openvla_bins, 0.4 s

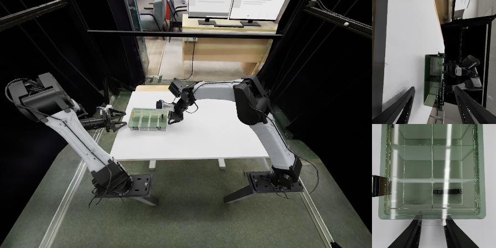R -92 -22 698, -55 55 62, -7 -78 62, 40. L -330 -27 658, 84 -18 50, 29 -63 -72, 75. Camera 571, 2 -60 -80

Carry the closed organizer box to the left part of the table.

126 132 130 131 145 114 0 119 116 107 124 121 108 204
